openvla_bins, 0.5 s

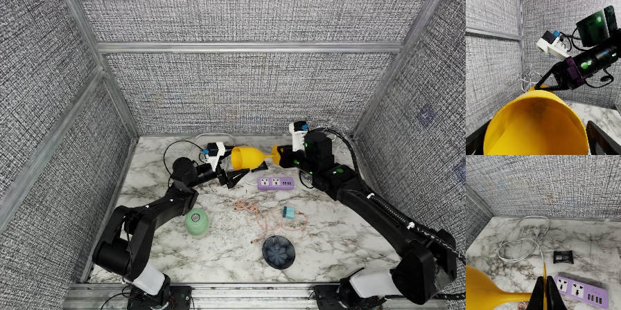R 166 -21 804, -43 -33 84, 90 -6 43, 4. L 24 15 755, 93 -35 9, 34 73 -59, 93. Camera 893, 0 -64 -77

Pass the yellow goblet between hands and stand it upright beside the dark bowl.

128 128 128 128 128 128 0 128 128 128 128 128 127 239
